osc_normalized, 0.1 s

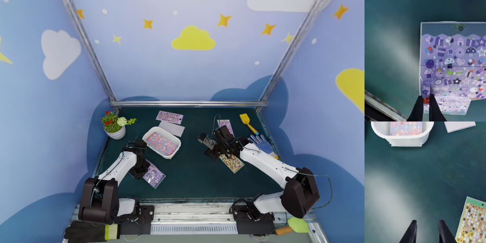R 276 -83 142, 31 42 -85, 80 -60 0, 29. L 183 282 46, -4 1 -100, 78 -63 -4, 9. Camera -123 65 893, 64 -1 -77, 0 -100 1

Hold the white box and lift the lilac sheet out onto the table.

[0.000, 0.000, 0.000, 0.000, 0.000, 0.000, 0.41, -0.035, -0.020, -0.032, 0.002, -0.004, 0.001, 0.96]
